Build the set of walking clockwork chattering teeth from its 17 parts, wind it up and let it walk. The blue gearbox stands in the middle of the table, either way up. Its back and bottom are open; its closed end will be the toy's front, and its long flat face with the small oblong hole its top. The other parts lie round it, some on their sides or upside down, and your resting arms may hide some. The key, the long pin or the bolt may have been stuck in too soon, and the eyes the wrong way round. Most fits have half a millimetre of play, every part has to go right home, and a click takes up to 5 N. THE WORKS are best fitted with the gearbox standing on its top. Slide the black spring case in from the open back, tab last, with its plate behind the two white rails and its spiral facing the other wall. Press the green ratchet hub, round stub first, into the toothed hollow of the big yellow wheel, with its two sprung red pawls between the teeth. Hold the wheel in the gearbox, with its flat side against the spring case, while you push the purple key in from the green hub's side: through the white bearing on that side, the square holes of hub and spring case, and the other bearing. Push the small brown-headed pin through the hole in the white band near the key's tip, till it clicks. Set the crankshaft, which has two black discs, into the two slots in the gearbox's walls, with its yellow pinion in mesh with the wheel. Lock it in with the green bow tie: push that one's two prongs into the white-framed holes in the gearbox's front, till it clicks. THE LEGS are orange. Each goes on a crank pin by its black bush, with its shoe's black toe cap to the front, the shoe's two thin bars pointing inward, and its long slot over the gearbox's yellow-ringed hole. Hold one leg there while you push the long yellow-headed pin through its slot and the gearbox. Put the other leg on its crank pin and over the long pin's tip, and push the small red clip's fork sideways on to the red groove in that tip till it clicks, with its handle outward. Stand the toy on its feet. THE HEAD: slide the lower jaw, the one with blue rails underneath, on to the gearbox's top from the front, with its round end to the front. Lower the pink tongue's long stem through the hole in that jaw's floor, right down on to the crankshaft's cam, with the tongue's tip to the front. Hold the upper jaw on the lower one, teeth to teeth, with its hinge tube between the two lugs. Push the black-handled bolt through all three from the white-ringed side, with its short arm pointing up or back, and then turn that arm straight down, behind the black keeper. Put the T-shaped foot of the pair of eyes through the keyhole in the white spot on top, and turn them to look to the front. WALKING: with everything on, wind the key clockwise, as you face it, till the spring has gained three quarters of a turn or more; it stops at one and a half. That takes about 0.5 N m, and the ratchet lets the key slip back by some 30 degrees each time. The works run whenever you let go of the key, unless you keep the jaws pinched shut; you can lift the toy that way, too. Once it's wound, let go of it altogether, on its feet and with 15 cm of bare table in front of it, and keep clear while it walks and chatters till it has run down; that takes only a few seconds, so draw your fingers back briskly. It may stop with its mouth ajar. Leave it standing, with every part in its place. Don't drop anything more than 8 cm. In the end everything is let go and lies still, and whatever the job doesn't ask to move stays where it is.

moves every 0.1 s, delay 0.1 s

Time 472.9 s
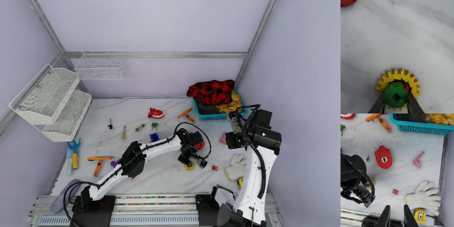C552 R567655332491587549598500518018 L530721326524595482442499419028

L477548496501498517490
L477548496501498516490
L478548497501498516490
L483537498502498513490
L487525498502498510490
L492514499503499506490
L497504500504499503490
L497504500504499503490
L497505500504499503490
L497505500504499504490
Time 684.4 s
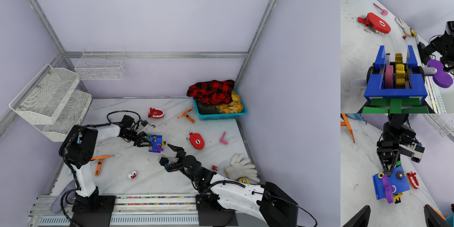C552 R494685329434527570539433563074 L476700349592533479505436424046

R506493506521522487500 L504464501476494499490
R504486508522522490500 L504463501476494499490
R501480507523521492500 L504463502476494499490
R497475509524520494500 L504464502476494499490
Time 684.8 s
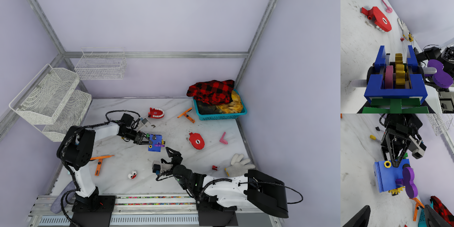C552 R492689328450525583532417545074 L476696348592533478515420443046

R495472509524520496500 L504464502476494498490
R493473510522518498500 L504464501476494498490
R493475509519516499500 L504463502476495498490
R498476507513512503500 L504461502476495498490
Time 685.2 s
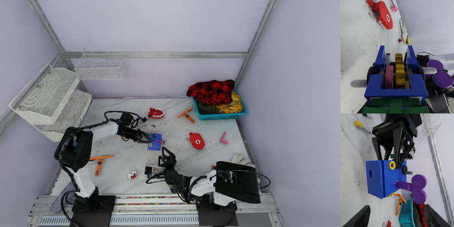C552 R488688331464512592524406522074 L475693348591533477525409466046

R502479503509508505500 L504462502477495498490
R505483501505505505500 L504466501482496496490
R503490499503503504500 L504467500484497496490
R501495498 L504466501485497495490
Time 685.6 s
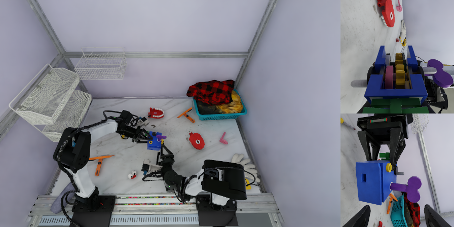C552 R488683332471503596528405512074 L475689347591534476532406488046

R500497498 L504466502486497495490
L504465502486497494490
L504464502486497494490
L504466502490498493490
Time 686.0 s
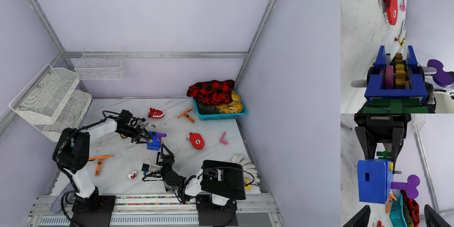C552 R488682332472502596529405510074 L475687347591534476536407504046

L504468502494499492490
L504470503498500491490
L505472503500501491490
L505472503501501491490
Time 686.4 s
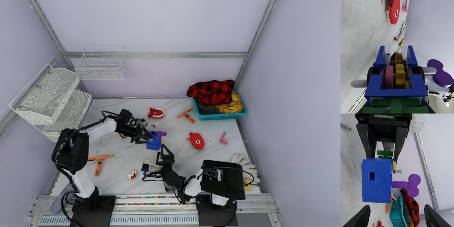C552 R488682332472501596530405510074 L475686347591534476538408512046

L505472503501501490490
L504474503501501491490
L504479501501502491490
L503486500500502493490
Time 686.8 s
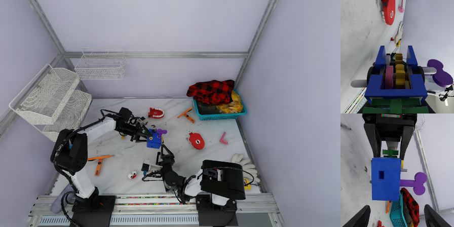C552 R488682332472501596530405510074 L476682348592531476535407511046

L501493498499501495490
L500498498
hold
L500502499
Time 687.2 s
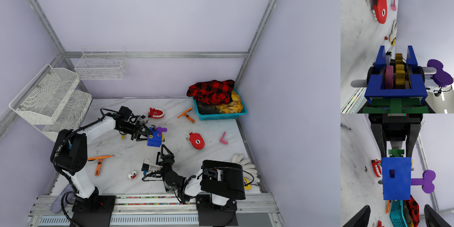C552 R488682332472501596530405510074 L476679348593526475530405511046

L500503499
L499503499
L499504499
L499503499
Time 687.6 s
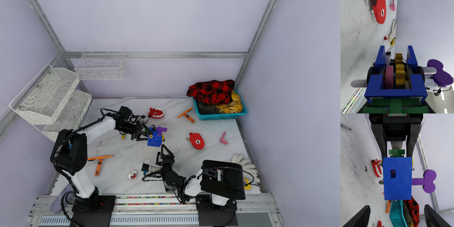C552 R488682332472501596530405510074 L476679348593526475529405510046

L500503499
hold
hold
hold
